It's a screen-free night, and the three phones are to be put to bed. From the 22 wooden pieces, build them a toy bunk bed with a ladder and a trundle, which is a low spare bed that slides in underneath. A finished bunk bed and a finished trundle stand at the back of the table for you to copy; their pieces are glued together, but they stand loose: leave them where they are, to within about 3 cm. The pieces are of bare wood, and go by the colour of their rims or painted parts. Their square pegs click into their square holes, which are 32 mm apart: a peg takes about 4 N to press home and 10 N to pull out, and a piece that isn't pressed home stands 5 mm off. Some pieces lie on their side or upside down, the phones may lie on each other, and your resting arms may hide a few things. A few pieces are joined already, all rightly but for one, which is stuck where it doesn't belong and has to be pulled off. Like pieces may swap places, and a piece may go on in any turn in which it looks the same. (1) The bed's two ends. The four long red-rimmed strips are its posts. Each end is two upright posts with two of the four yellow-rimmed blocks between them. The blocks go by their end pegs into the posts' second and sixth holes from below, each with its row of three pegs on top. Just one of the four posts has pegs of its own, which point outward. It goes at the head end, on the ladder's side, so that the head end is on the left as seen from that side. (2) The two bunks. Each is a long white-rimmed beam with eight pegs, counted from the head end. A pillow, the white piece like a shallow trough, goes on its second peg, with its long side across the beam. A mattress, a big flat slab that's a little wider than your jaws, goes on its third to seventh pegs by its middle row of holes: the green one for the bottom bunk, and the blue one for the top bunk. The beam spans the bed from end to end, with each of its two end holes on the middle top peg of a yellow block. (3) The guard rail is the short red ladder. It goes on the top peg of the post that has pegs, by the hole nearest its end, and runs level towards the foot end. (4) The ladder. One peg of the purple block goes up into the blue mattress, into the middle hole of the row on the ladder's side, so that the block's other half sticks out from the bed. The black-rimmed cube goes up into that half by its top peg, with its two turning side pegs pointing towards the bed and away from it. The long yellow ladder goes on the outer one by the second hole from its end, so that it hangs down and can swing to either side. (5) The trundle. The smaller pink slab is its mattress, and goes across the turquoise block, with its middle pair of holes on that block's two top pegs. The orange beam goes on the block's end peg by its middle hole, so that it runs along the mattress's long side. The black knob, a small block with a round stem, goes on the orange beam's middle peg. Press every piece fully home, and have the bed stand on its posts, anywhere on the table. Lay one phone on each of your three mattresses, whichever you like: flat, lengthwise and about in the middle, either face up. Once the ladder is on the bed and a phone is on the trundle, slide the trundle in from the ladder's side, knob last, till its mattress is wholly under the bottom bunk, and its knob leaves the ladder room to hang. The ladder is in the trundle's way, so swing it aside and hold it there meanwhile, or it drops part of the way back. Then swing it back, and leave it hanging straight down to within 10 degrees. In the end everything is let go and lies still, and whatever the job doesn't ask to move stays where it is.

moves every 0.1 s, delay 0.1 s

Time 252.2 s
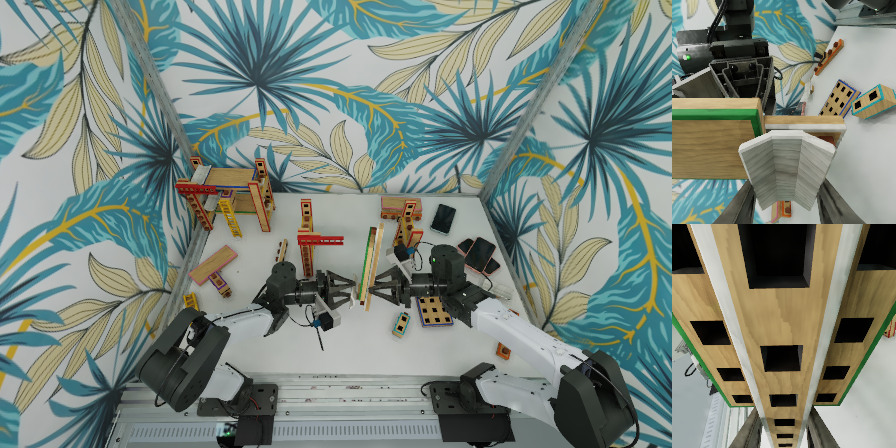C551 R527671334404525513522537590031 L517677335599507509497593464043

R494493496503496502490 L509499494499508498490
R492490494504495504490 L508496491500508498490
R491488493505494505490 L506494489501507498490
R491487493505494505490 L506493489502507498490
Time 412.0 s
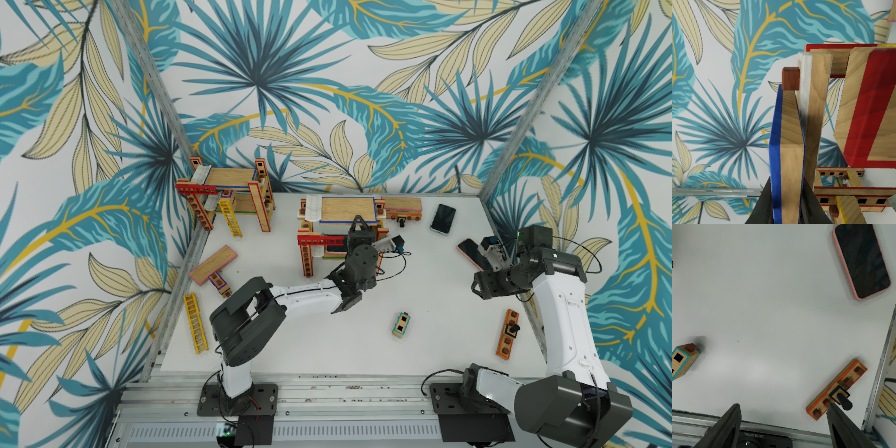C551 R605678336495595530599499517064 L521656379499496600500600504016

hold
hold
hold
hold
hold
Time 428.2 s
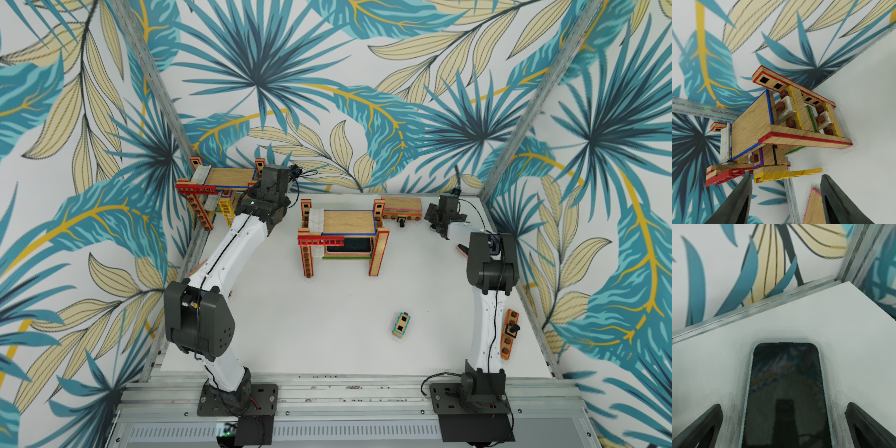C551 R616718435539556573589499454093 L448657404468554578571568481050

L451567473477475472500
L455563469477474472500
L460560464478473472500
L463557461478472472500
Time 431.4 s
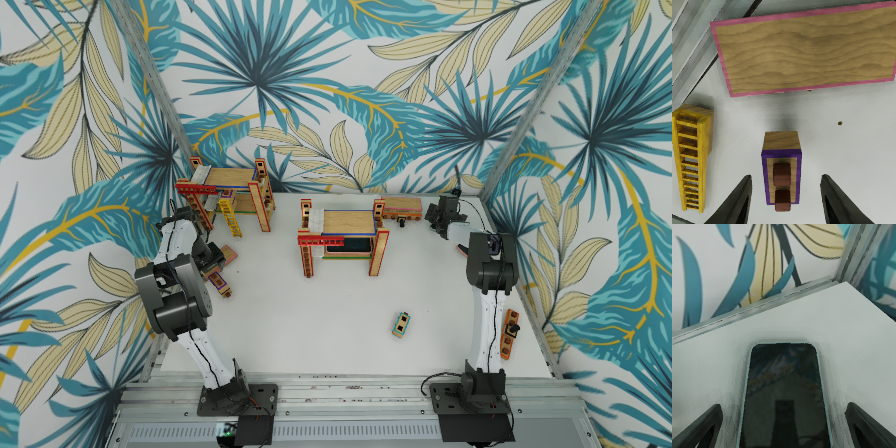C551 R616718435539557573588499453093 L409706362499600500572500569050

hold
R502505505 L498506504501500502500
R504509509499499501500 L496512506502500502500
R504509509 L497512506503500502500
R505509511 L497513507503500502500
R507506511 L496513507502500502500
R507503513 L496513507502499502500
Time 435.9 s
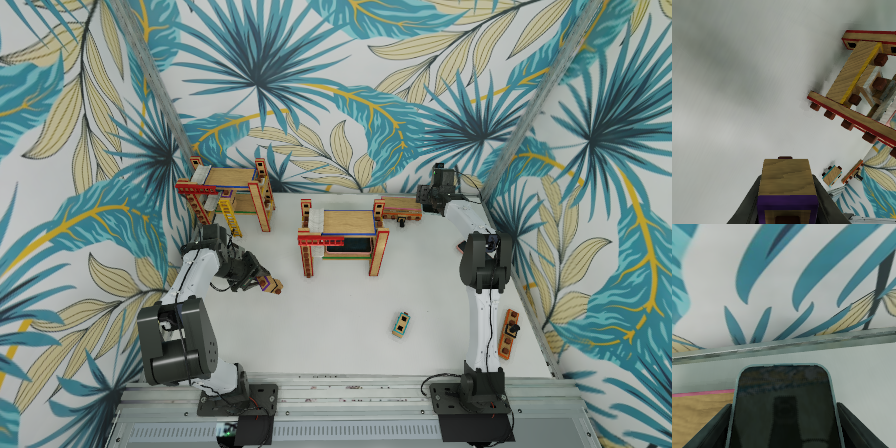C551 R594696446510561579599496491074 L456697352556580522565441547031

R448399492515480499490 L529478487509506485490
R448397489516479499490 L520482494507504489490
R449398483516479499490 L514483500506503491490
R449398481516478499490 L512484500506503492490
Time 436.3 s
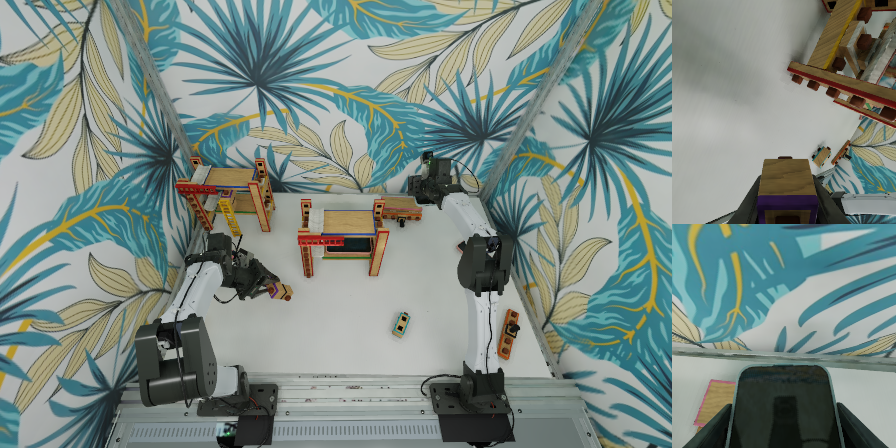C551 R580681445495557582599495510074 L460695349562575523562435543031

R449401476516478498490 L511484499505503493490
R448403473516477498490 L511485499505503493490
R446408467515475498490 L509486499504502494490
R445410463515474498490 L507490499503502495490
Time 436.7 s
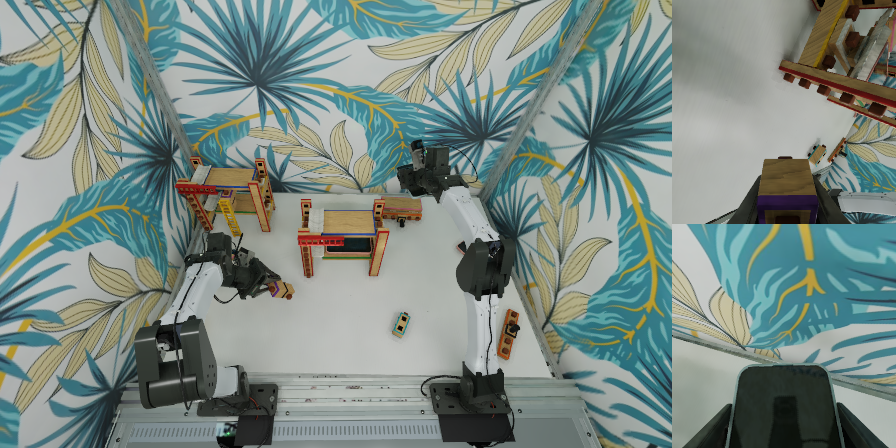C551 R566667441479553582595491530074 L462693349565572525560431540031

R445415458514473498490 L504494499502501497490
R445418454513472497490 L502498499
R445423449513470497490
R444428445512469497490
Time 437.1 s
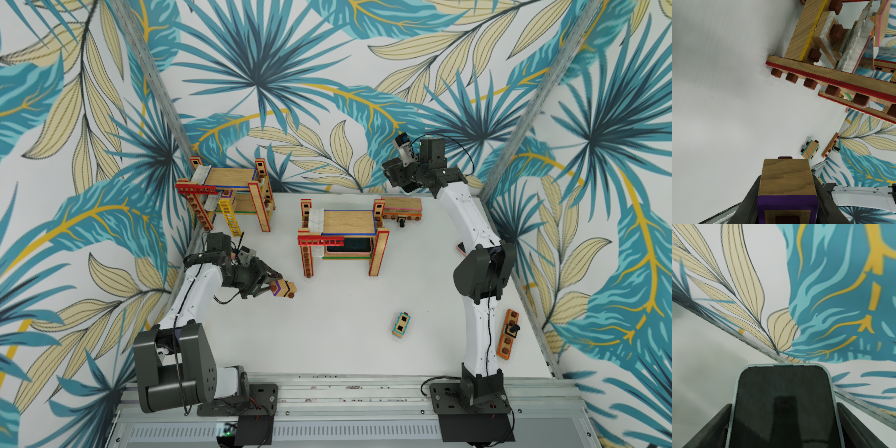C551 R550655432461551576584486552074 L463691348568569525558429539031

R445439442511468497490
R444445440510467497490
R447458439508466498490
R449466439507466498490
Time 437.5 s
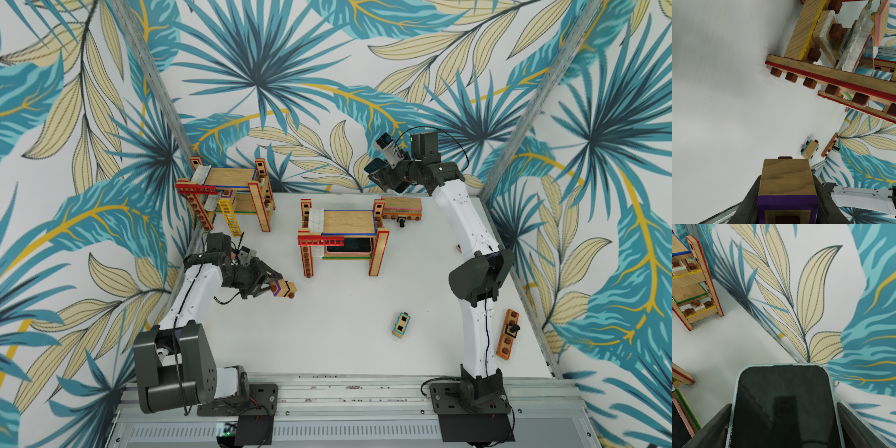C551 R534649420442552563564481574074 L463691348568569525558429539031

R454482443504468498490
R458491446501469499490
R463493451501472500490
R466497456500474501490
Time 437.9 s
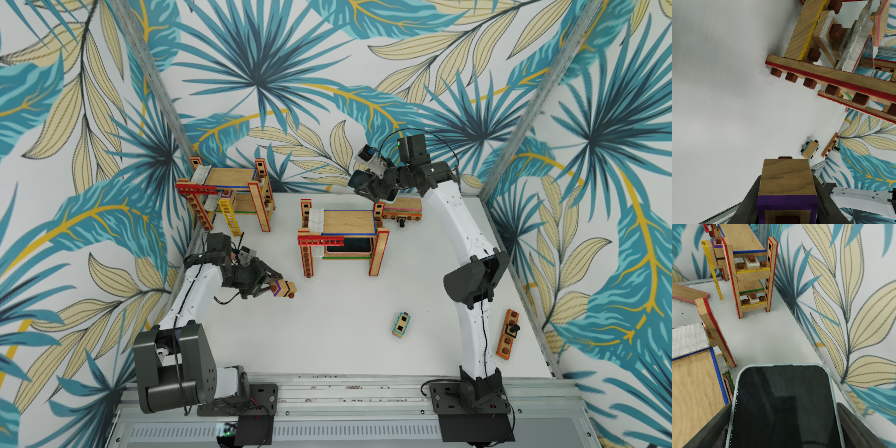C551 R522651406430556543540481590074 L463691348568569525558429539031

R469502460499476501490
R471504463498478502490
R474501465498480503490
R477497466499481504490
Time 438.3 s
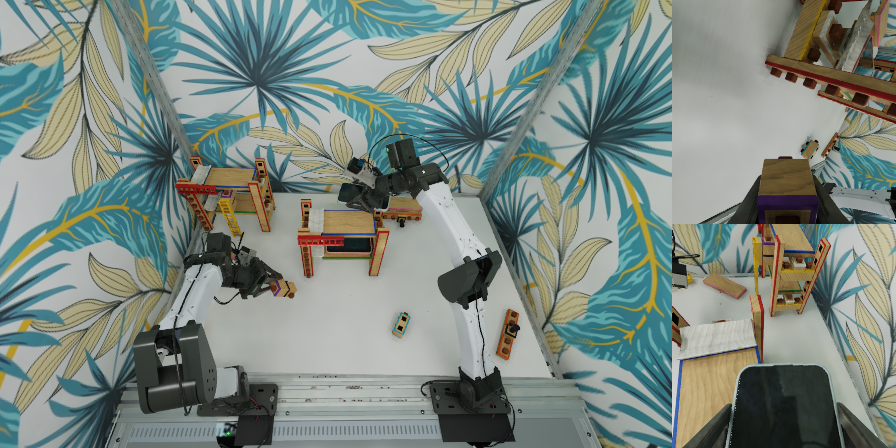C551 R515656398424560527522484596074 L463691348568569525558429539031

R478494468499483505490
R478493470500483505490
R477492475502485506490
R477492479503486507490
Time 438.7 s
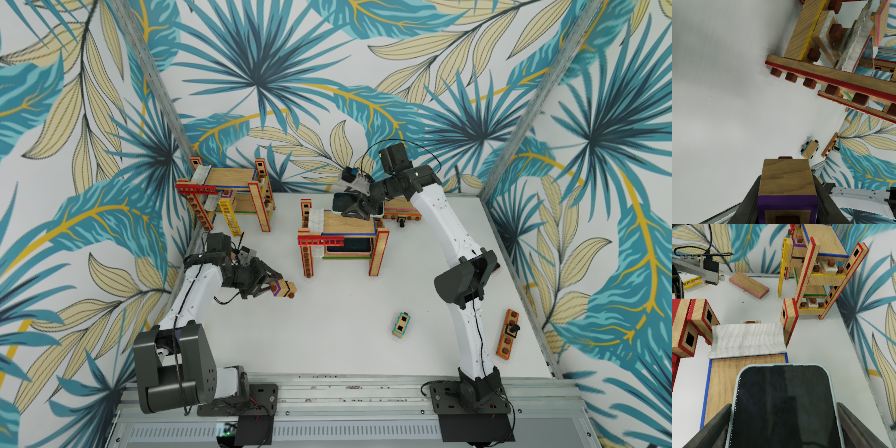C551 R510658393421559517510486598074 L463691348568569525558429539031

R484500479500489505490
R491509480497492503490
R495503482497494503490
R496484484501495505490
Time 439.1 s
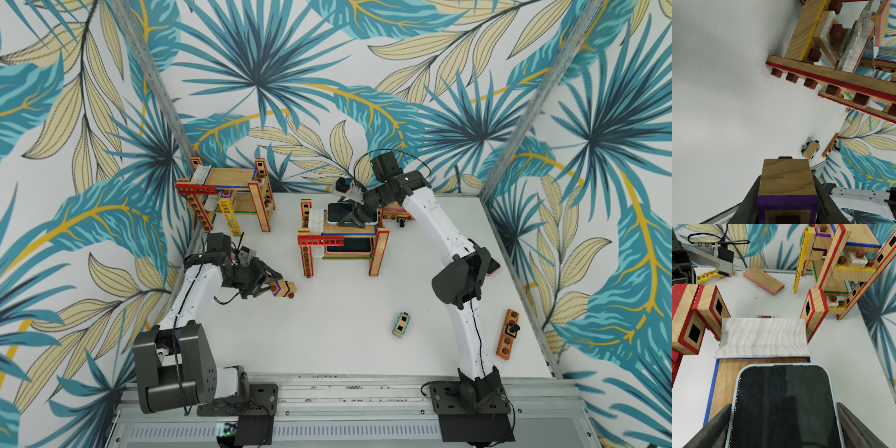C551 R507668390421561508504492600074 L463691348567569525559429539031

R497474485504496505490
R497474485504496505490
R497474485504497505490
R497474485503497505490
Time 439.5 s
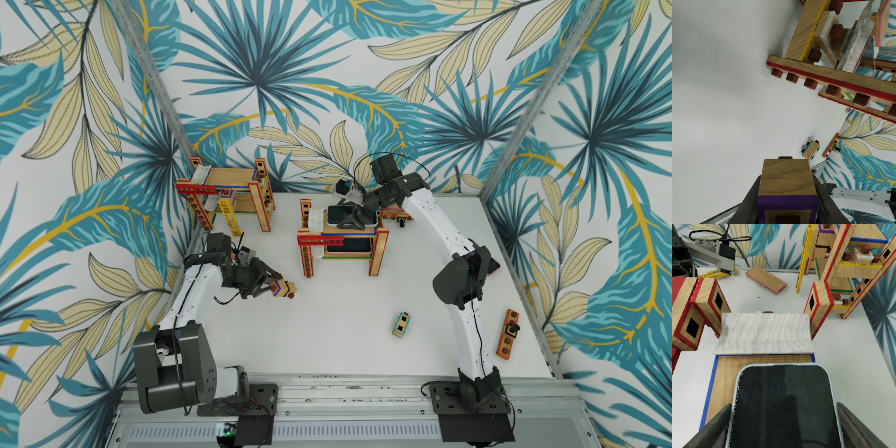C551 R508667390421560508503491600074 L463691348567569525559429539031

R496475487503497504490
R496477491503497504490
R497484495502498503490
R500490498
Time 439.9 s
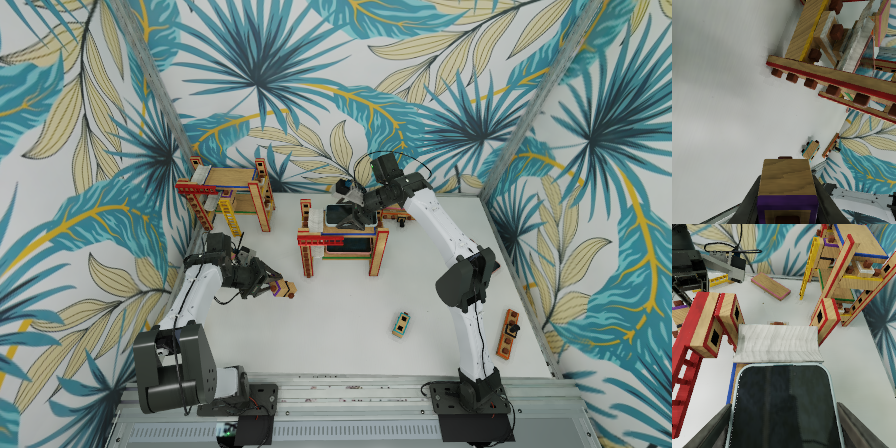C551 R506663387419558507501489599074 L463691348567569525559429539031

R501495499
R501497500
R501498501
R501499501
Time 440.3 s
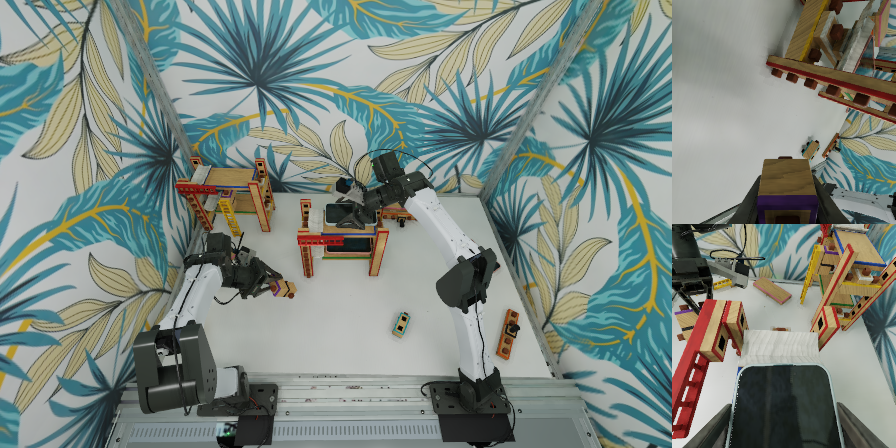C551 R506661386418557507501489599074 L463691348567569525559429539031

hold
R501502501
R501502501
R501502501
R501502501
R501502501
R501502501
R501502501
R499504503502501500490
R498507505504501500490
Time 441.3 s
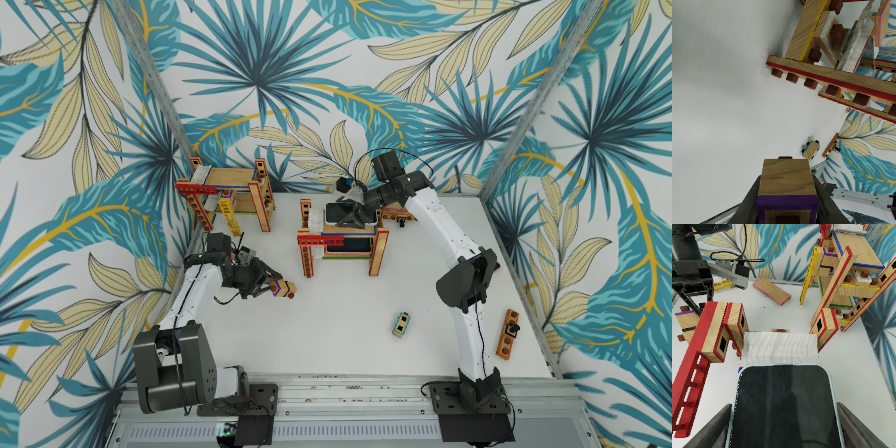C551 R506661386418557507501489599074 L463691348567569525559429539031

R498510505504501500490
R497510506504501500490
R497507505504501500490
R498507504503501500490
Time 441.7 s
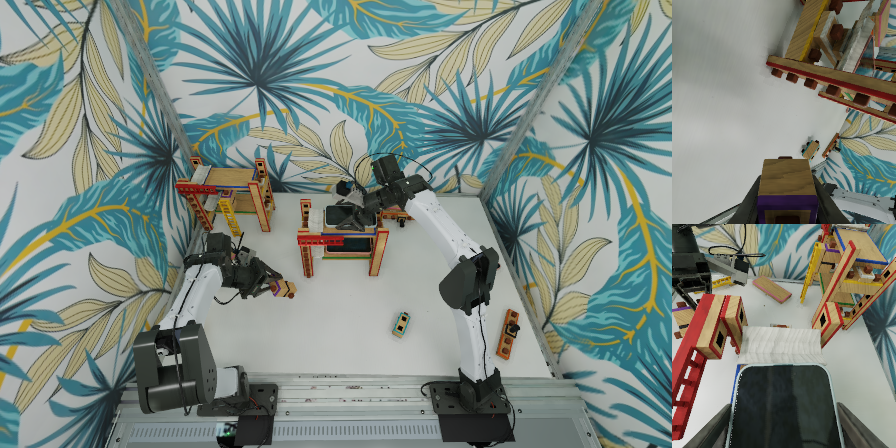C551 R506664386418557507501488599074 L463691348567569525559429539031

R499507502502501499490
R499507501
R500508501500501498490
R500507501
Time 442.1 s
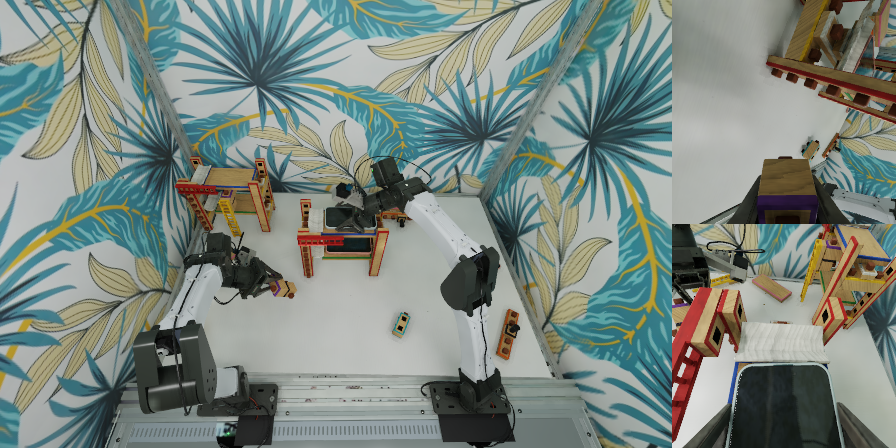C551 R506666386418557507501488599074 L463691348567569525559429539031

R499506502
R499505502
R499505502
R499505502
R499505502
R499505502
R499505501
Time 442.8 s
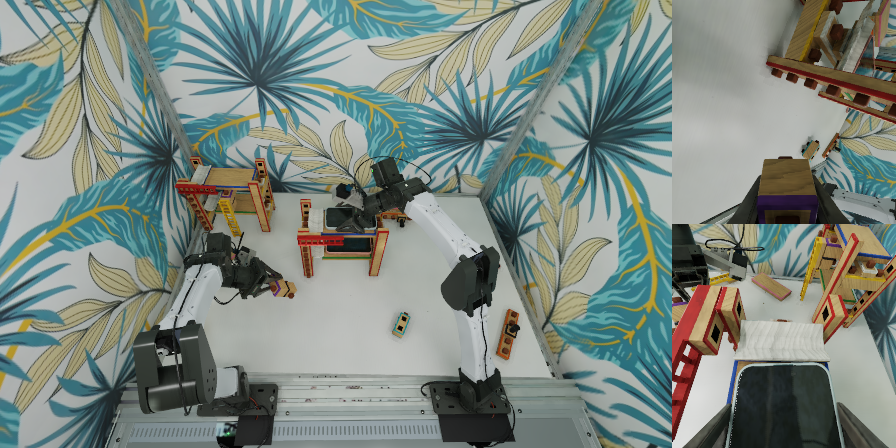C551 R506666386419558508501488599074 L463691348567569525559429539031

R499504500
R498504500
R498503500
R499503500
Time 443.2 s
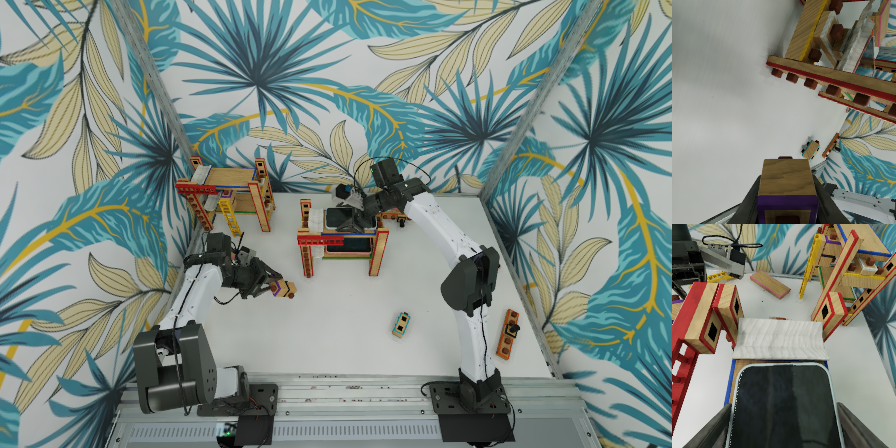C551 R506666386419558508501488599074 L463691348567569525559429539031

R500503500
R500503501
hold
hold
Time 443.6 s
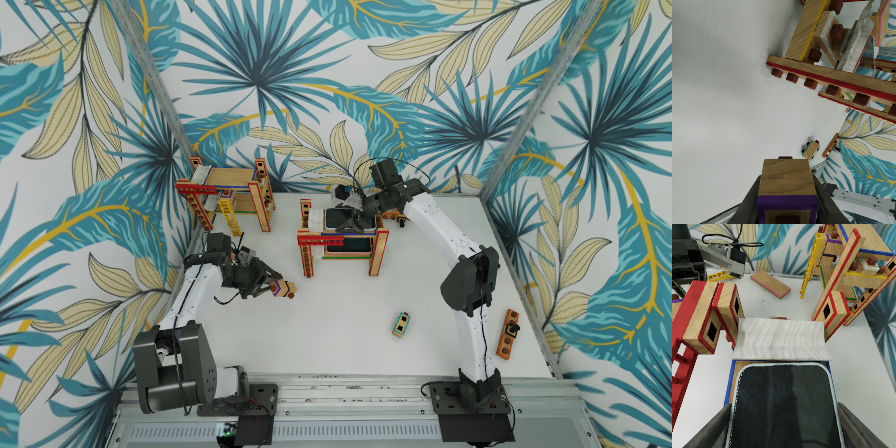C551 R506667386419558508501488599074 L463691348567569525559429539031

hold
R500500500500500500520
R500500500500500500520
R500500500500500500518
R501502498
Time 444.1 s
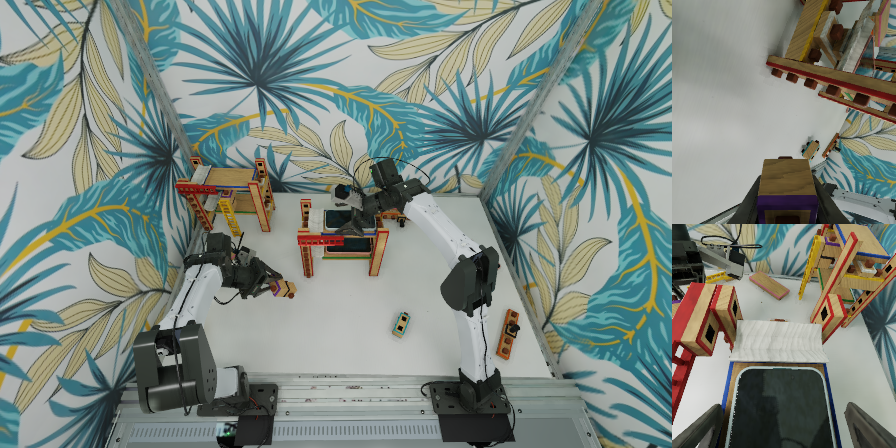C551 R506667387419558509501487599092 L463691348567569525559429539031

R501502498
R501502498
R501502498
R501502498
R501502498
R501502499
hold
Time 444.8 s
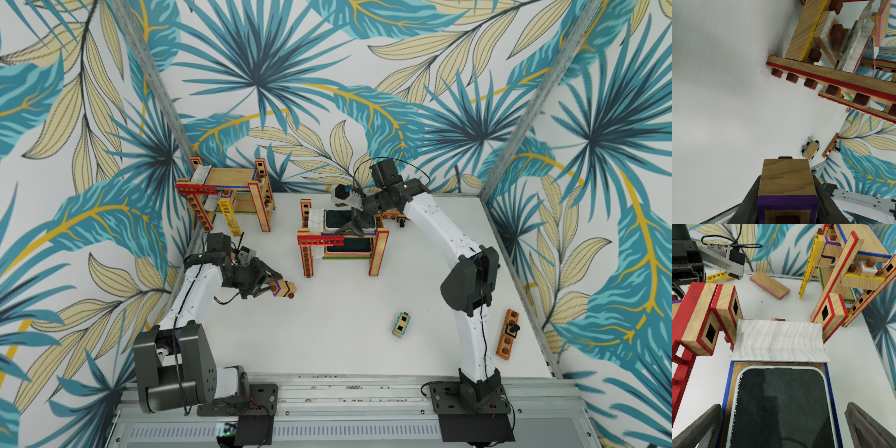C551 R506667387419558509501487599092 L463691348567569525559429539031

hold
R509498497499499499500 L504499500497500500490
R518495495498498499500 L508498499495500499490
R524490498499500498500 L507498500495500500490
R526484502502501499500 L503497501496499500490
R523475507508503499500 L499497503497498500490
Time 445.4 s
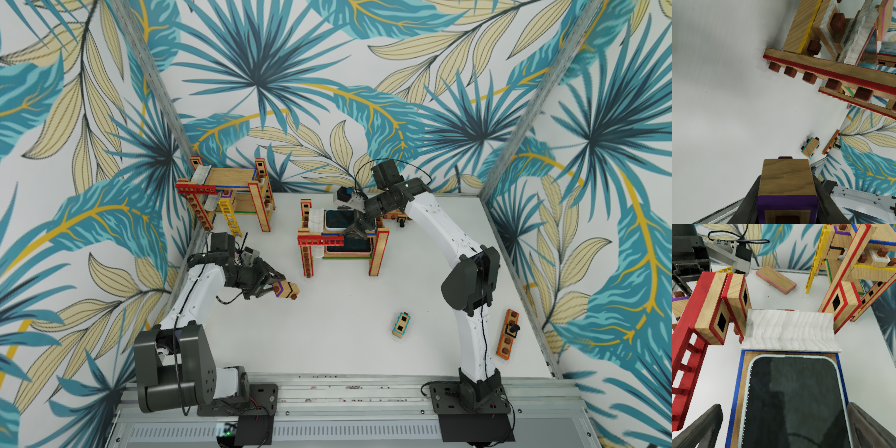C551 R510668385421561506500491600092 L465691348568570523559429539031

R517469507512503499500 L498498504
R506467507516504498500 L498498504
R499468507518505497500 L498498504
R489469507521507497500 L498498504
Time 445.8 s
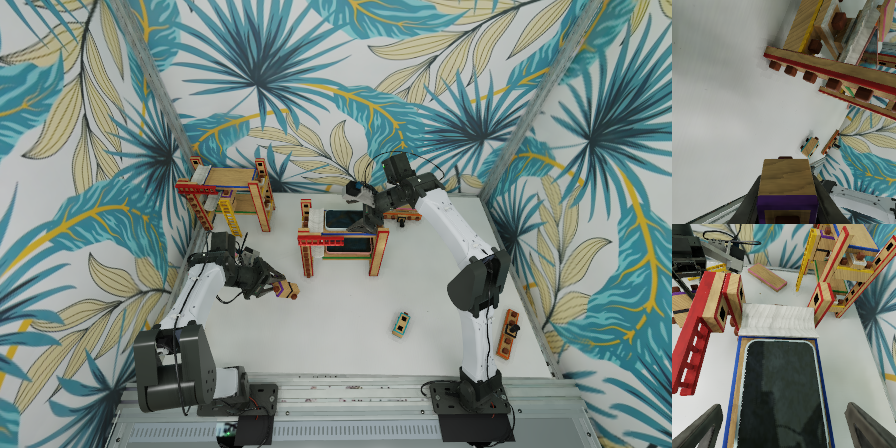C551 R514661386422561514503482598092 L465691348568570523559430540031

R481470507523508496500 L499500502
R475468505525510497500
R472466506526513499500
R471461505526516502500
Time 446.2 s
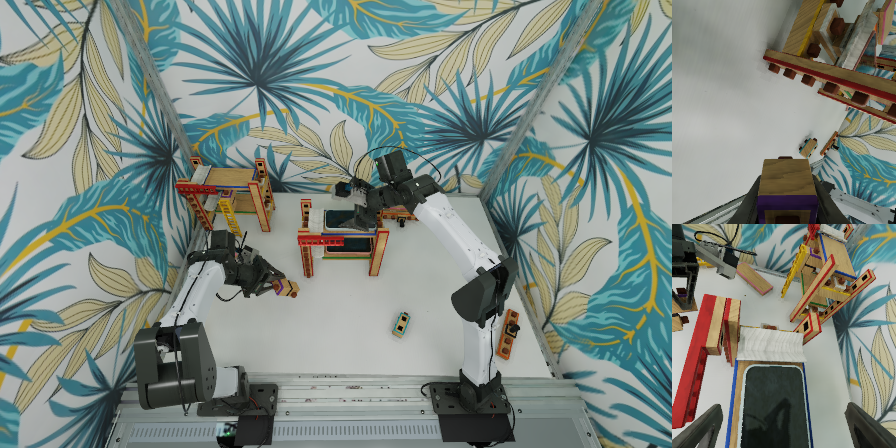C551 R506653383426560529504461592092 L465691349568570523558430541031

R469453505528519505500
R463450492527520508500
R458451479525520511500
R458460463521520514500
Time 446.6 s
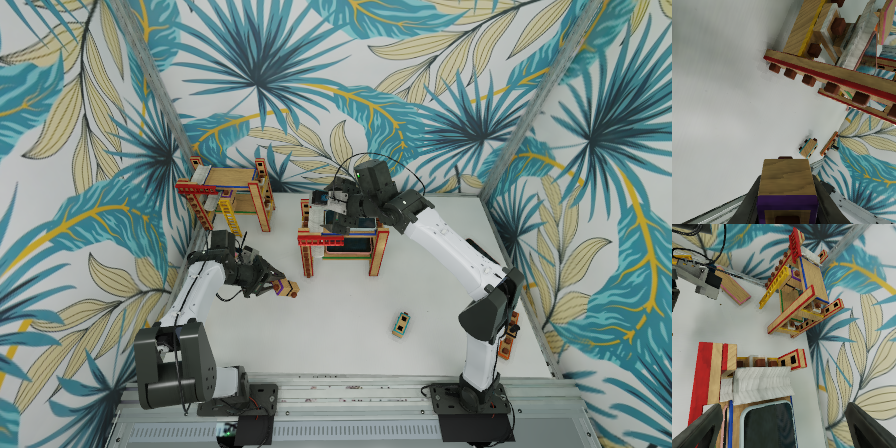C551 R493644375429551549512441580092 L465691349568570522558430542031

R462467456518520516500
R467476454515521519500
R469478455514521522500
R473493461513523524500
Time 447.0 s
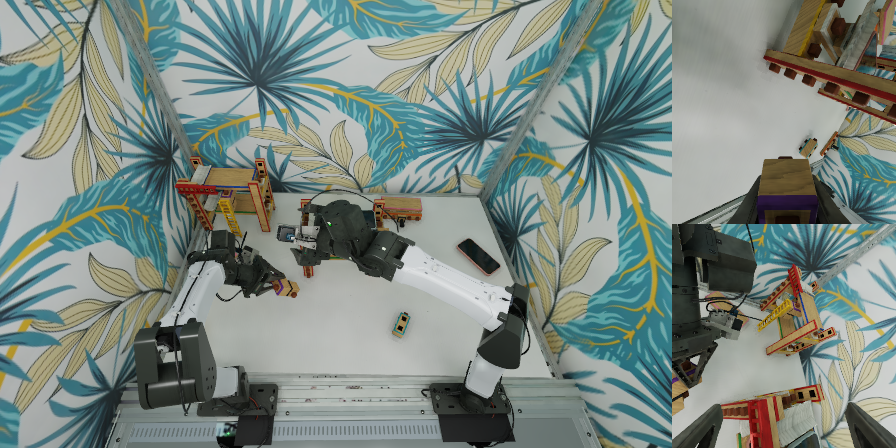C551 R477643353430538560522432570092 L465691349568570522558430542031

R476506465511524525500
R485525474509527524496
R492536481508529524500
R501555485506528520489
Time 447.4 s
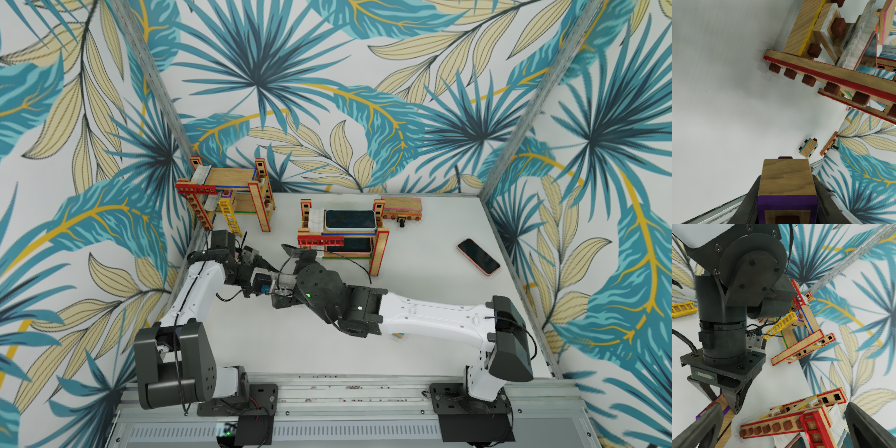C551 R469653336435523573540429558090 L465691349568570522558430542031

R509572485505526515491
R516568485504521511485
R519556485503517510489
R513538497502512510486
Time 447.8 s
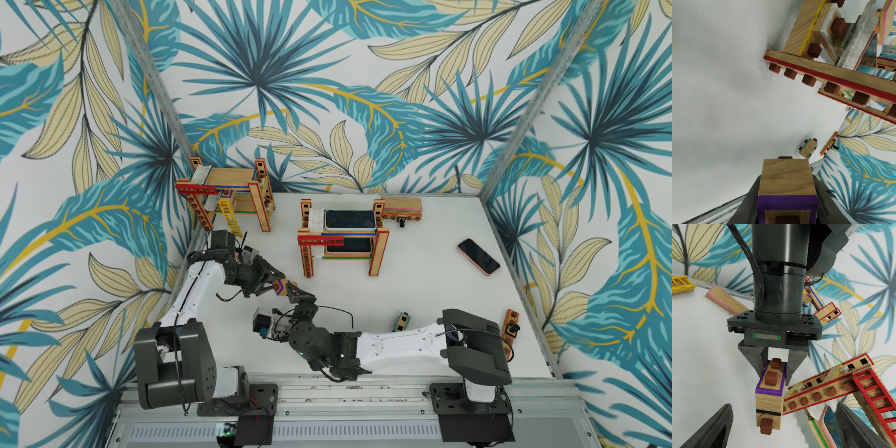C551 R471681328447520583547426548072 L465691349568570522558430542031

R506529508502509508491
R499516523501509508486
R497509532501509507490
R498502528501509507495
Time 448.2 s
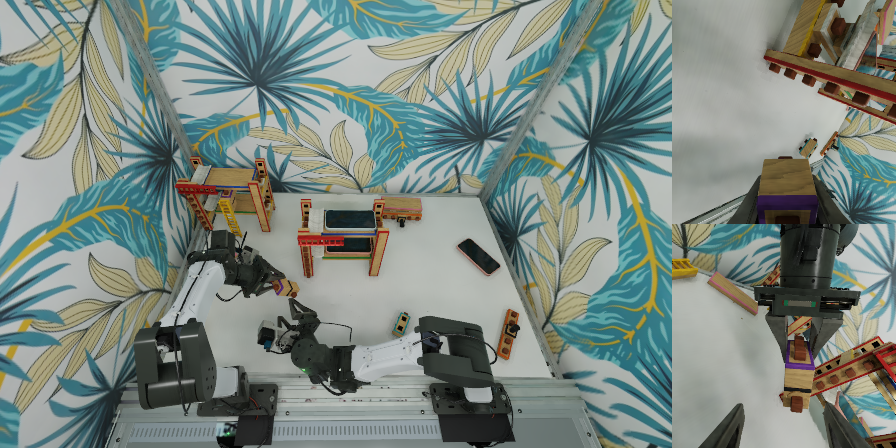C551 R472689329450519585550426545054 L465691349568570522558430542031

R498495521501507508500
R498495510501504507500
R498497505501503505500
R498498505501503505500
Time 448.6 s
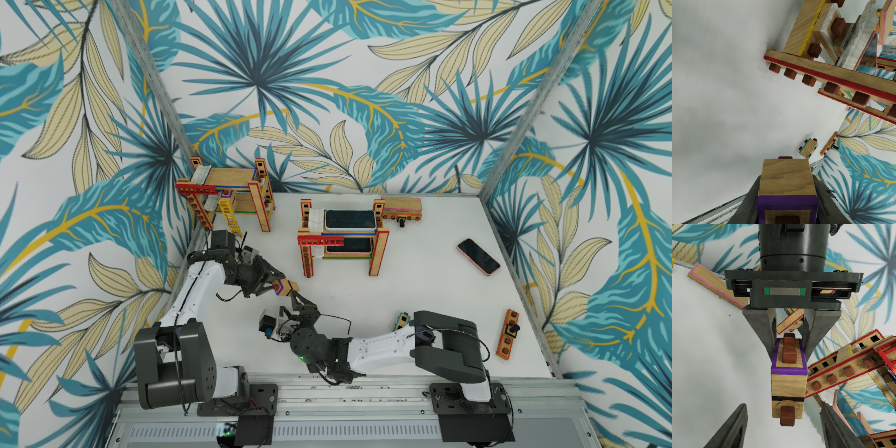C551 R472688334453517587553427543054 L465691349568570522558430542031

R498499505501503505500
R499499505501503504500
R500500504501503503500
R501499503500503502500
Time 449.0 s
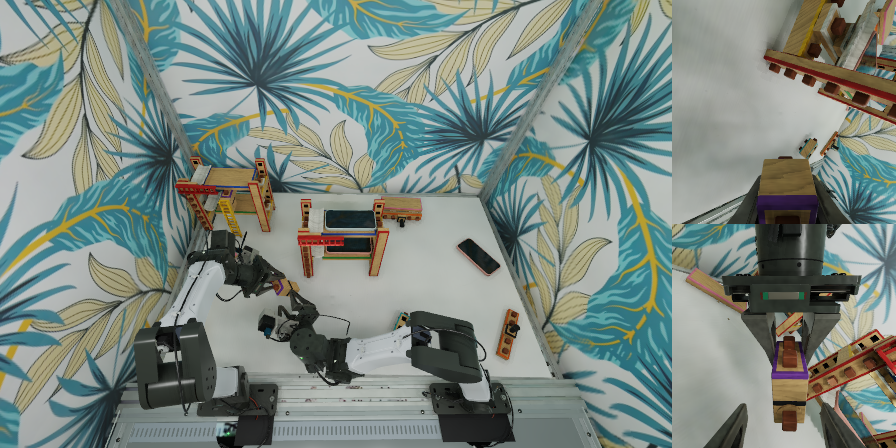C551 R471688334454515587556429542054 L465691349568570522558430542031

R501498502
R501499502
hold
hold
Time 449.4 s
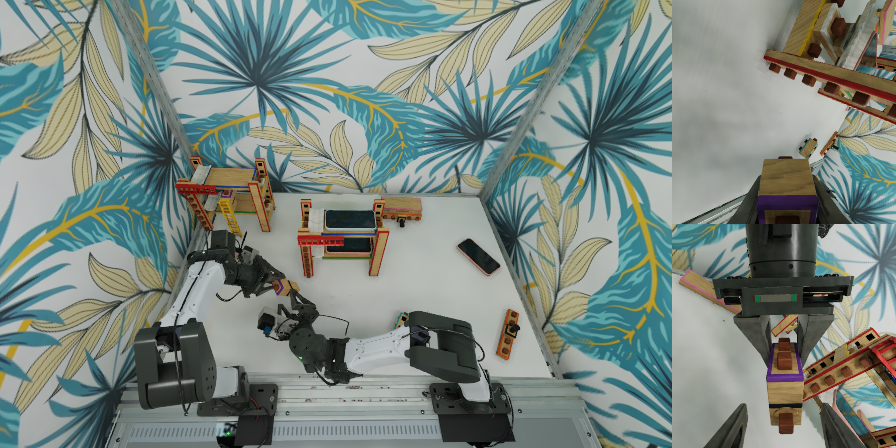C551 R471687335455514588558429541054 L465691349568570522558430542031

hold
hold
hold
hold
